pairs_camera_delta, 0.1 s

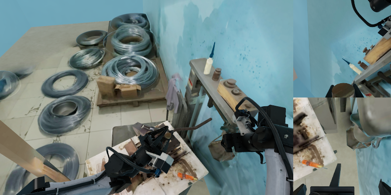R 348 178 607, 0 30 95, 100 -5 2, 92. L 73 116 529, 72 -70 0, 65 66 37, 21. Camera 865, -3 -71 -71

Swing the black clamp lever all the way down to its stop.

R: position x=+0 y=+0 z=+0 rotation rx=+0.1 ry=+0.0 rz=+0.0 | L: position x=+31 y=+57 z=+11 rotation rx=+6.7 ry=-6.6 rz=+11.7 grip=-21
